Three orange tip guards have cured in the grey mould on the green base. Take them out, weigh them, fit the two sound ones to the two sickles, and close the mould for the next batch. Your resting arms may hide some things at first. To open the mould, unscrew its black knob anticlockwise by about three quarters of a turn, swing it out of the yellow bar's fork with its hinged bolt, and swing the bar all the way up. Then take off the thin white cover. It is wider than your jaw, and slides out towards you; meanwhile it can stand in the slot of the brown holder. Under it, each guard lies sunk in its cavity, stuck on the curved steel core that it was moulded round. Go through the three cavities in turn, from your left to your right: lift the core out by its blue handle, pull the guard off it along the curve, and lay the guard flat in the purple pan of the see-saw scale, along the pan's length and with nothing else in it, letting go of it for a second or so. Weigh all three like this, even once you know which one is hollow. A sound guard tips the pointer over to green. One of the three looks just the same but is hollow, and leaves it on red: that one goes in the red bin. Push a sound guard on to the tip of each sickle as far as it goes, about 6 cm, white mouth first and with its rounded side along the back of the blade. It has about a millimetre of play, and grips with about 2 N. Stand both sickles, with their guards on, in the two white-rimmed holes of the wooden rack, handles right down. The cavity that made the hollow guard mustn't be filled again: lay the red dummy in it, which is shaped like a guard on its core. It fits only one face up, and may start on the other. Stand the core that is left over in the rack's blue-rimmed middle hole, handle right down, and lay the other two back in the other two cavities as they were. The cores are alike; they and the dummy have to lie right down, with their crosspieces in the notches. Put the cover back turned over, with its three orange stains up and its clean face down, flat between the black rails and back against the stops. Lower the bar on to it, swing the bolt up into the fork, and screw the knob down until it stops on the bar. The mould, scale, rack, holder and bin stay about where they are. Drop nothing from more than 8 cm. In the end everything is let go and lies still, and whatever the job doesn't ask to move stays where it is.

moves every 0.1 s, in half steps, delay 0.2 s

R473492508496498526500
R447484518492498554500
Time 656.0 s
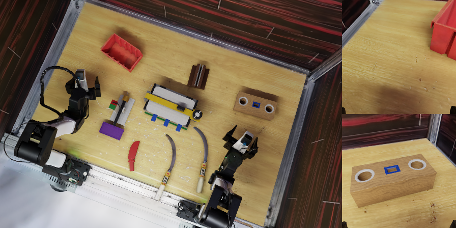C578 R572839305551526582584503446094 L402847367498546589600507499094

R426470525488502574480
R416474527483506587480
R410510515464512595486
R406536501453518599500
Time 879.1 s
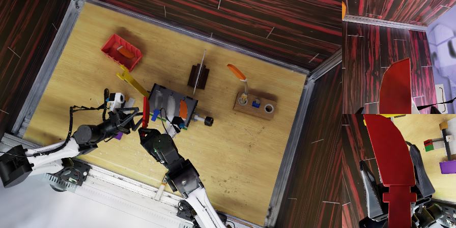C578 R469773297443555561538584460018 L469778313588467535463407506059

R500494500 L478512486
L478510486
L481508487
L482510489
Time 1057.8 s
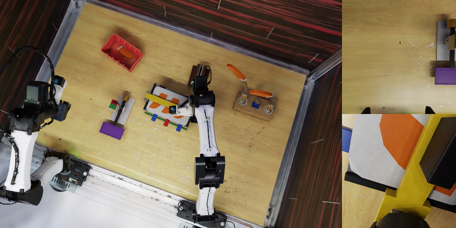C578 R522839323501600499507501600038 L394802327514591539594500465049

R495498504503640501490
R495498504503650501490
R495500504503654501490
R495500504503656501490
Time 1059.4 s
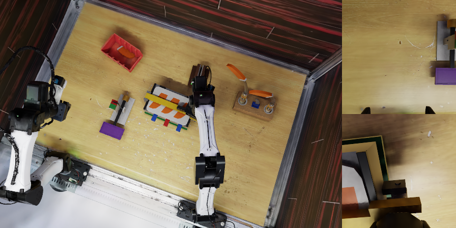C578 R521840322500600499587500451038 L394802327514591539594500465049

R498498505
R498498505
R498498505
R497498503502512499490
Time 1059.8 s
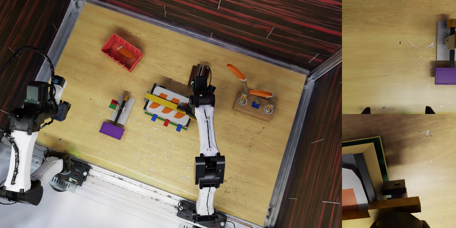C578 R521840322500600499586500449038 L394802327514591539594500465049

R497498503502528499490
R497498503503542501490
R497500503503550501490
R497500503503554501490
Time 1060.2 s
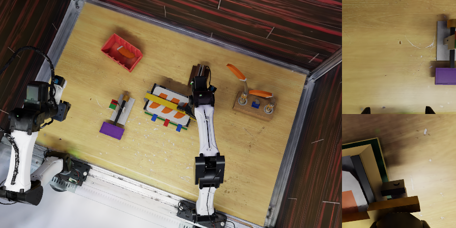C578 R521840322501600499582499443038 L394802327514591539594500465049

R497500503503554501490
R497500503503556501490
R497500503503556501490
R499502503503556501490
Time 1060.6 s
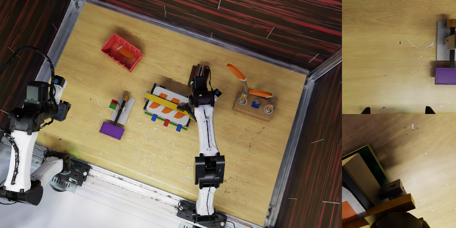C578 R521840322501600499565499424038 L394802327514591539594500465049

R499502503503556501490
R498502501503556501490
R499502503503556501490
R498502501503558501490
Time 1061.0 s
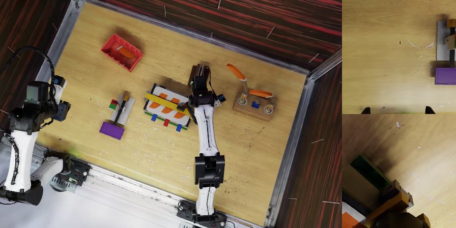C578 R521840322501600499543499410038 L394802327514591539594500465049

R500500500500500500490
R500500500500500500490
hold
hold
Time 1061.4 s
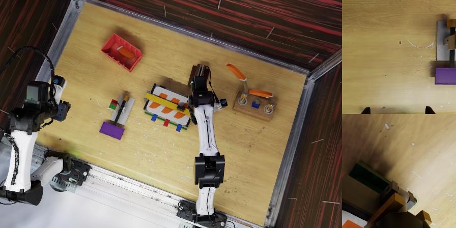C578 R521840322501600499528499404038 L394802327514591539594500465049

R500500500500496500522
R500500500500496500522
R500502500500496500516
R502506495
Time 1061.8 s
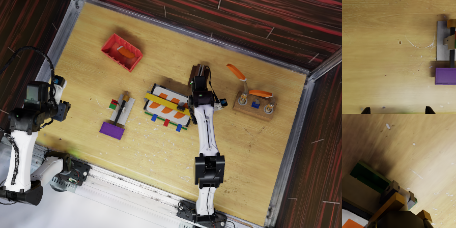C578 R521840323501600500528500404050 L394802327514591539594500465049

R501506493
R501506493
R501480493497498499500
R500454491497496499500
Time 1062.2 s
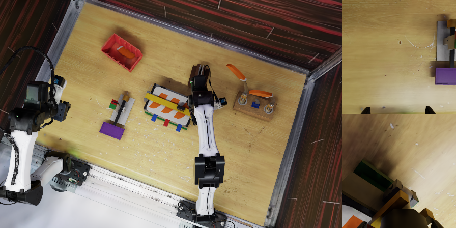C578 R521839323501600501530500405058 L394802327514591539594500465049

R501438473505474498500
R501434458511454495500
R500438436513434490500
R499438439518424487500
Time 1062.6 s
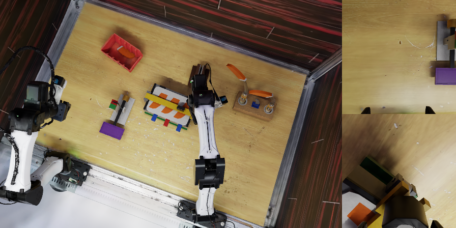C578 R521834322501600502536502407058 L394802327514591539594500465049

R499444445521418484500
R502452451521416484500
R503454453521414479500
R503454454520414477500
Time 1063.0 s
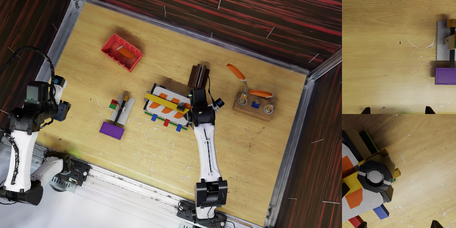C578 R520824310503599511566506426058 L394802327514591539594500465049

R501452453521414475500
R501450453521414473500
R503468472515438480500
R503486492509464487500
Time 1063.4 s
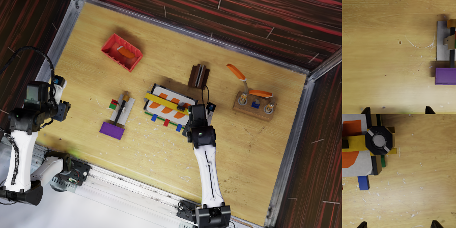C578 R519816301505597523592505460058 L394802327514591539594500465049

R503502507503484492500
R502512510500492496500
R501510511
R500510509
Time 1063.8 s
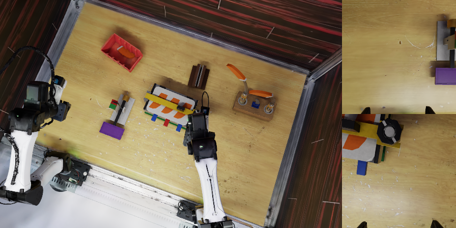C578 R520812297506595529598500479058 L394802327514591539594500465049

R500508509
R501506506
R500504504
hold
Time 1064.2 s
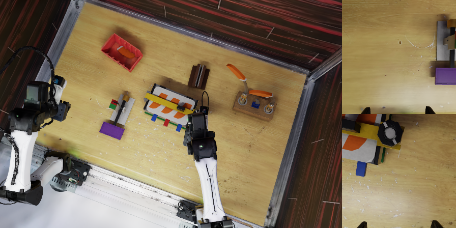C578 R520812298506595530598499481058 L394802327514591539594500465049

hold
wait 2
R502524532486482498508
R503546565473462493508
R503562593464446494506
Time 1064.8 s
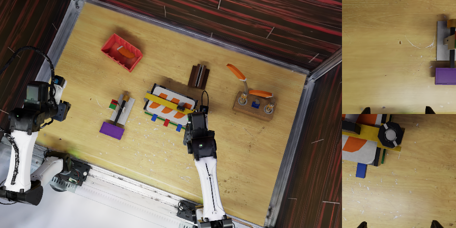C578 R520813299507595529598499482060 L394802327514591539594500465049

R505562599463436497500
R506550585467436504500
R504544575468436508500
R501542541476452509500
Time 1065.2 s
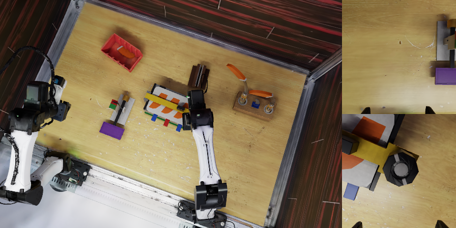C578 R520825315506599512600493506067 L394802327514591539594500465049

R498542510480468509500
R498540486485482507500
R498538486492490506500
R499532489494496505500
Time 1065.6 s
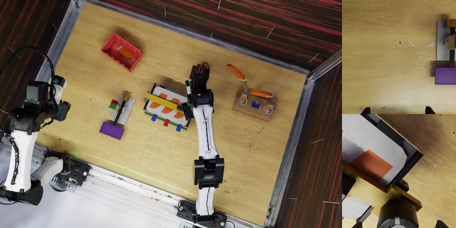C578 R521834325504600503596496528067 L394802327514591539594500465049

R499516494496498506500
R498500501501500506500
R499498498499500507500
R500500496498500505500
